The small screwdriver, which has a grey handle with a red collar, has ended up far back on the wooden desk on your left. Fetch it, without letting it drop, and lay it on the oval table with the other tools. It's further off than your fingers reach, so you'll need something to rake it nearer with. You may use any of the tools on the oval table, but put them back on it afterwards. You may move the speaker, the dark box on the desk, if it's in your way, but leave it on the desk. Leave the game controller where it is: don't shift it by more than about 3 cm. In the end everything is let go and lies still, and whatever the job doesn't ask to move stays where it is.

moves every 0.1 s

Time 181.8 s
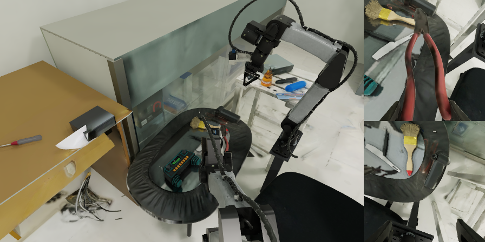C542 R568632463472596507526500597072 L537667389532558575595476478053

L515497528516509511490
L521503532515512511490
L515498526514509509490
L513498525515508509490
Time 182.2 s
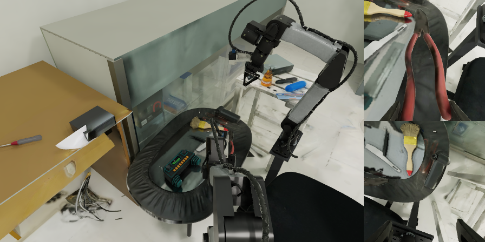C542 R568632463472596507526500597072 L542675393536561570593483467053

L514498527517508509490
L518507529516510509490
L513502524515507507490
L509500523515505506490
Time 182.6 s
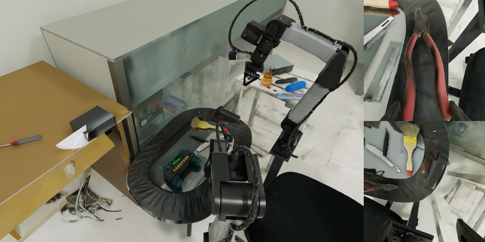C542 R568632463472596507526500597072 L547685396539564566590488458053

L506496524517504505490
L506501522516504504490
L504498518514503503490
L504495516513502503490
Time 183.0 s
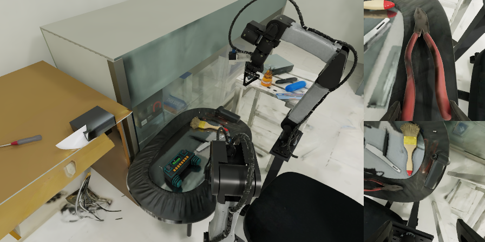C542 R568632463472596507526500597072 L548690400540562568589493454053

L504496512511501502490
L503498510510501502490
L502499508508500501490
L502499505507500501490
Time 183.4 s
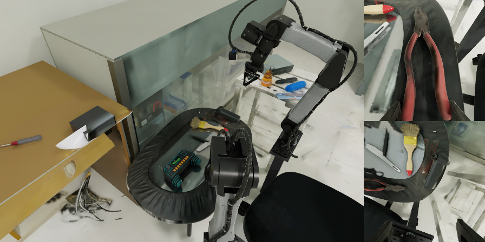C542 R568632463472596507526500597072 L549691402540559570588496452053

L502501503506500501490
L501503501505500501490
L501504500504500501490
L501505499504500501490
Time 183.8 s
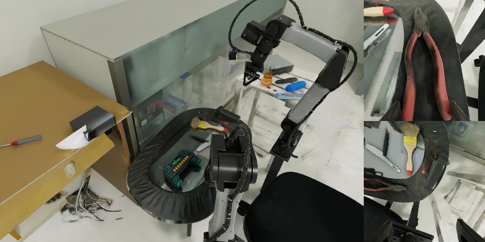C542 R568632463472596507526500597072 L549692403541557571588497452053

L501503498503500501490
L501502497
L501501496
L501501496
L501501496
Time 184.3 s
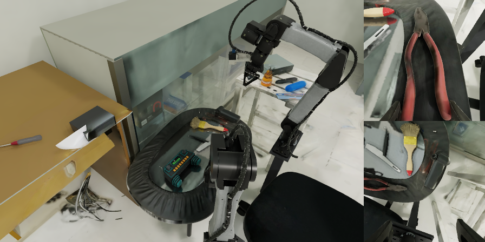C542 R568632463472596507526500597072 L549693403541556572588498452053

L501501496
L501501497
hold
hold
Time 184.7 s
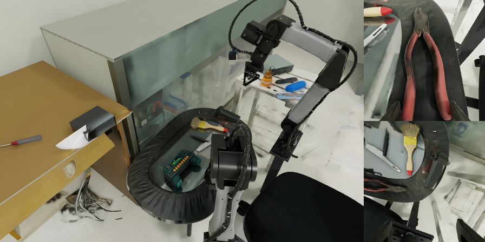C542 R568632463472596507526500597072 L549693402541556572587498451053

hold
hold
L498500501500499501523
L498500501500499501523
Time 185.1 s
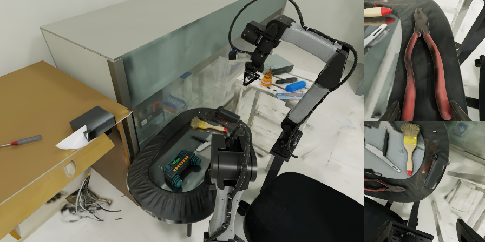C542 R568632463472596507526500597072 L549693402541556572587499452064

L498500501500499501520
hold
L499502499
L499502499
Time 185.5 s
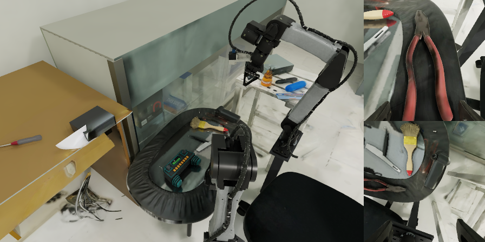C542 R568632463472596507526500597072 L549693403541555573588500452075

L498493497
L496485496
L492466493499498500500
L489453491498497500500
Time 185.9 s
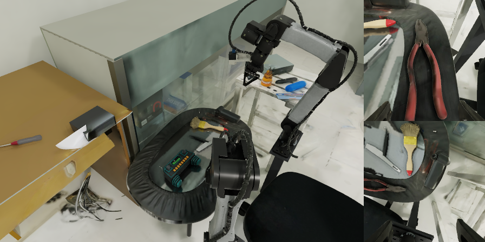C542 R568632463472596507526500597072 L549685402541553575587501452075

L476449484497492500470
L464452478495487500470
L451462472493481500484
L445468470492478500500
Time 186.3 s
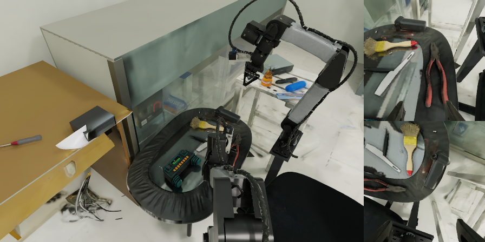C542 R568632463472596507526500597072 L539665398531547582593504462046

L442471470492476499500
L442470471492476498500
L443468470493476498500
L444466470493476497500
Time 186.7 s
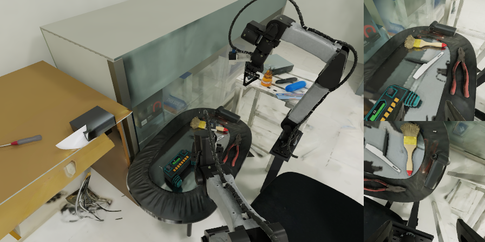C542 R568632463472596507526500597072 L520651391510546588599505486046

L446466469494476497500
L447466468495476496500
L447466468495477496500
L448464469496477496500
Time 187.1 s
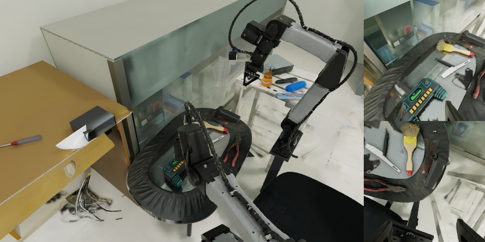C542 R568632463472596507526500597072 L501637383486546588599505513046

L449461475497478496500
L450462479498479495500
L448463481498478495500
L447465480499477495500
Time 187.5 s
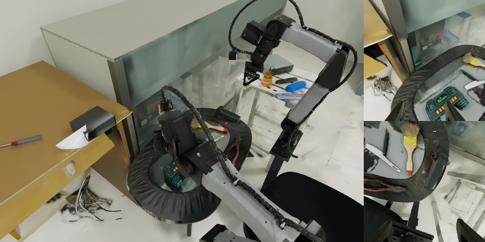C542 R568632463472596507526500597072 L483622378466544583593504536046

L445467478499475495500
L443466475500473496500
L448471476500475497500
L454478477499477496500
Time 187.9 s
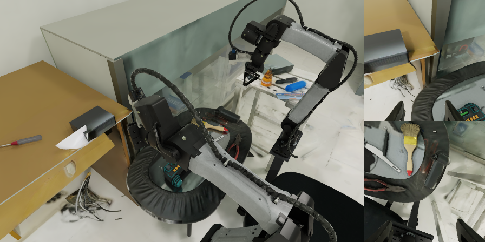C542 R568632463472596507526500597072 L464611374448544573582503557046

L459483478499479496500
L473489482499484497500
L472490483500484497500
L468490482500482498500
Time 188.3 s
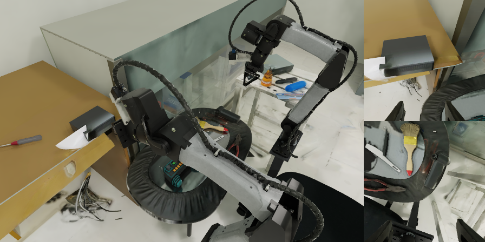C542 R568632463472596507526500597072 L454608371438545565573502568046

L460486481501480498500
L456488482501478499500
L455488483502477500500
L459489484502478500500
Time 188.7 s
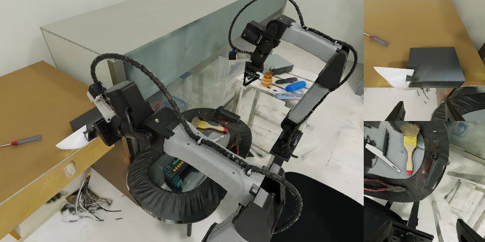C542 R568632463472596507526500597072 L441606369428546553560501580046

L457489486502477501500
L455489487503476502500
L458490489503477503500
L457492490502477502500
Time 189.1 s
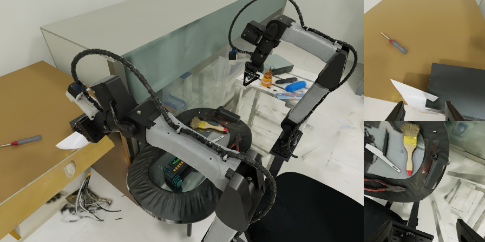C542 R568632463472596507526500597072 L428606368419545538544502590046

L456491490502476502500
L457489491502477502500
L457491490502477502500
L457493490502476501500
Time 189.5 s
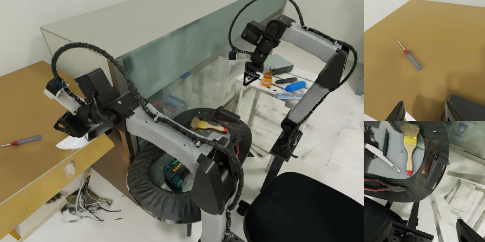C542 R568632463472596507526500597072 L413604370412542523525501597046

L460494490501477501500
L461502489500478499500
L464509489499480498500
L467512489499482498500
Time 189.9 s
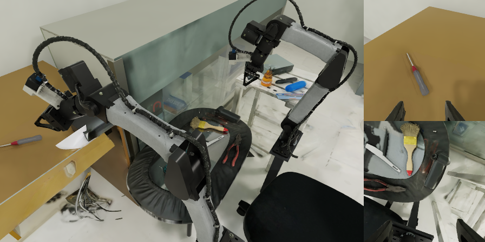C542 R568632463472596507526500597072 L400604372409540508509499600046

L475512488499485497500
L481512488499487497500
L485510487499489498500
L487510487499490498500
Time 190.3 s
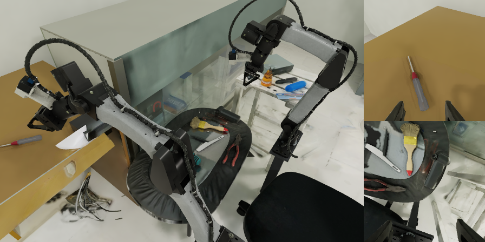C542 R568632463472596507526500597072 L393607373408540501501499600046

L488511487498491498500
L488509487498491498500
L490509486498492498500
L493507486498493498500
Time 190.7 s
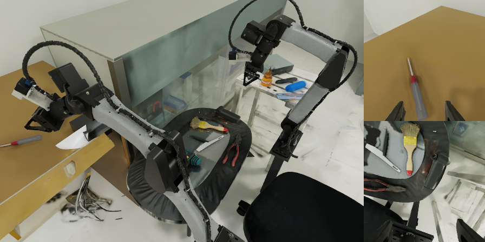C542 R568632463472596507526500597072 L390609374408540497497499600046

L494507485498493497500
L492507486499493498500
L491508487499493498500
L494510486498494497500
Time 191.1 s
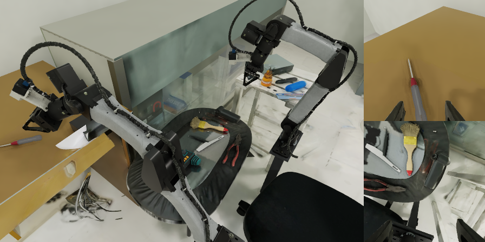C542 R568632463472596507526500597072 L388610374408539496495499600046

L496508486498495497500
L499505486498495497500
L499503486499495498500
L499503486499495498500
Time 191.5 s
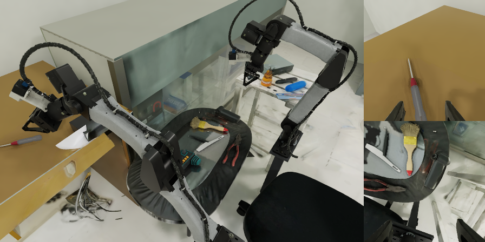C542 R568632463472596507526500597072 L387610374408540495495499600046

L499505486498495498500
L499505486498495497500
L499505486498495497500
L499505487498496498500
L499506486498496498500
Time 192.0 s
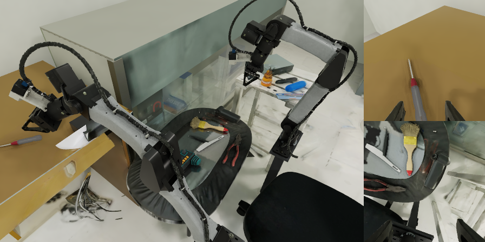C542 R568632463472596507526500597072 L387611374409540495494499600046

L499506486498496497500
L500500486499495499500
L500497486500495499500
L499498486499496499500
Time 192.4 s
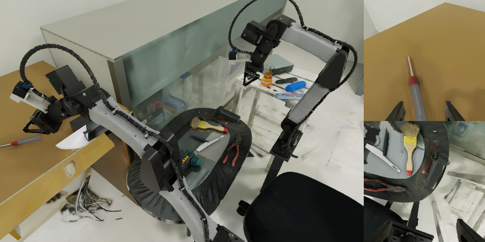C542 R568632463472596507526500597072 L387612374409541495494500600046

L500498486499496499500
L499502486499496498500
L499502486499496498500
L499502487499496498500
L499502487499496498500
L499502487499496498500
L499503487499496498500
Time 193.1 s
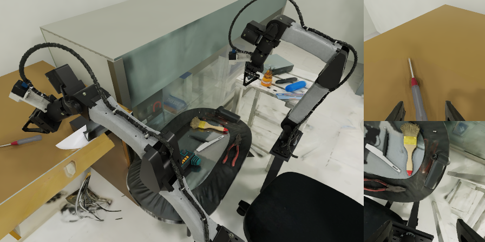C542 R568632463472596507526500597072 L387611373409540495494499600046

L499503487498496498500
L499503489499496498500
L500503491499497499500
L500503492499497499500
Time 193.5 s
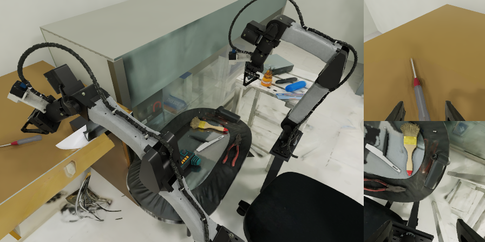C542 R568632463472596507526500597072 L387611372409541494493500600045

L500504492499497499500
L500500492499497499500
L500500491499497499500
L497506491499497498500
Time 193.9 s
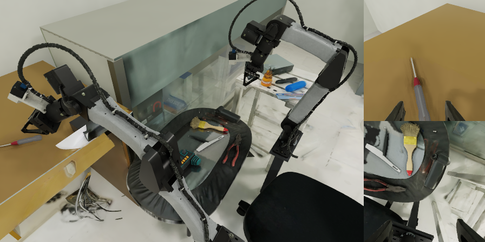C542 R568632463472596507526500597072 L387611372409541494493500600045

L493515490499497496500
L489522490499497495500
L488527491499498494500
L489526493499499494500
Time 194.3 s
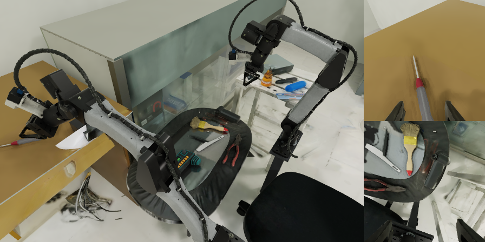C542 R568632463472596507526500597072 L384616371410543492491501600045

L494518495500499495500
L495516496500499496500
L496514496501499496500
L496513495501499497500
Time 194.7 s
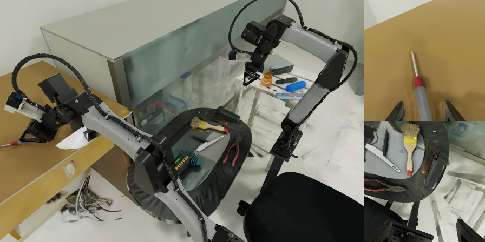C542 R568632463472596507526500597072 L382619371411545492491501600045

L495514494500499497500
L496514494500499497500
L496515495500499497500
L495516496500500497500
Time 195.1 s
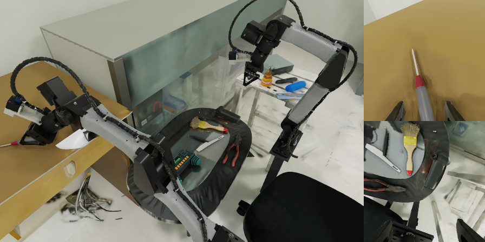C542 R568632463472596507526500597072 L382622370412547492491501600045

L496512496
L497509496
L498506496
L498505496
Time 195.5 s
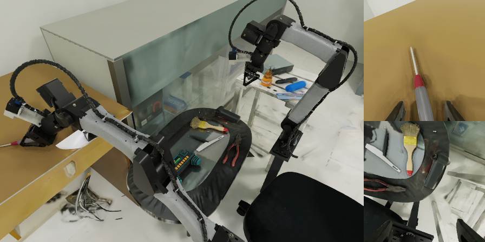C542 R568632463472596507526500597072 L381623370412547492492501600045

L498506496
L499506495
L499505495
L499506495500499498460
L499503495500499498460
